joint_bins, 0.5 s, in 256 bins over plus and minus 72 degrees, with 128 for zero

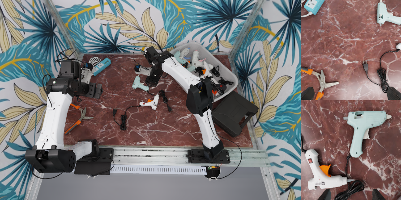R joints 36 129 124 -68 -6 -35, 396 9 135, 14 26 -96, 95 -31 6, 54. L joints 3 64 72 -66 7 12, 268 292 250, 50 -10 -86, -20 -98 0, 91. Camera -167 -9 928, 49 2 -87, 2 -100 -2

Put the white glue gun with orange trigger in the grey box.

140 122 106 137 126 124 148 128 128 128 128 128 128 255
